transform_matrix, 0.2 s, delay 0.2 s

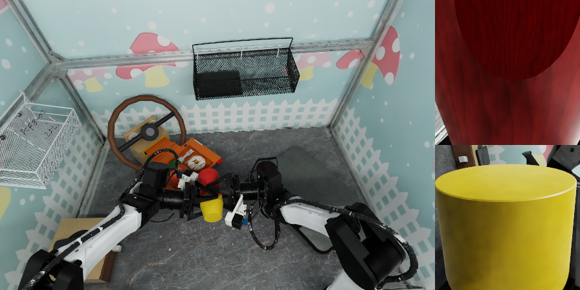R 300 25 202, 3 99 -10, 11 10 99, 70. L 268 32 204, -1 -96 -29, 14 -29 95, 72. Camera -50 1 861, 64 0 -77, -4 -100 -3
right matrix: -0.994 0.107 0.027 0.300 0.038 0.098 0.994 0.025 0.104 0.989 -0.101 0.202; gripper: 0.070
left matrix: 0.990 0.142 -0.015 0.268 0.027 -0.291 -0.956 0.032 -0.140 0.946 -0.292 0.204; gripper: 0.072

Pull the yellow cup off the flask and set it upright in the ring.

right matrix: -0.993 0.117 0.028 0.300 0.040 0.101 0.994 0.024 0.113 0.988 -0.105 0.199; gripper: 0.028
left matrix: 0.990 0.139 -0.015 0.266 0.026 -0.290 -0.957 0.031 -0.138 0.947 -0.291 0.205; gripper: 0.029
